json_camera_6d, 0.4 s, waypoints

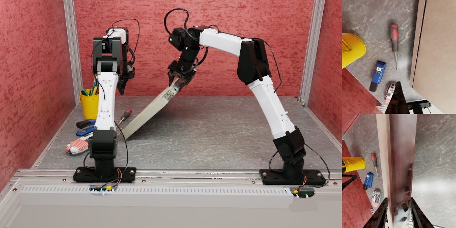R 18 -110 1392, -33 72 62, 87 48 -9, 41. L -208 -91 1473, 0 92 39, 95 12 -29, 0. Camera 651, 0 -92 -40
{"right": {"position": [0.018, -0.110, 1.392], "rotation": [0.365, -0.504, 0.783, 0.870, 0.484, -0.094], "gripper": 0.041}, "left": {"position": [-0.208, -0.091, 1.473], "rotation": [0.314, -0.370, 0.874, 0.950, 0.120, -0.290], "gripper": 0.000}}

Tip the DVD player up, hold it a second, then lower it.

{"right": {"position": [0.016, -0.135, 1.389], "rotation": [0.404, -0.521, 0.752, 0.838, 0.540, -0.076], "gripper": 0.024}, "left": {"position": [-0.208, -0.091, 1.473], "rotation": [0.314, -0.370, 0.874, 0.950, 0.119, -0.290], "gripper": 0.000}}
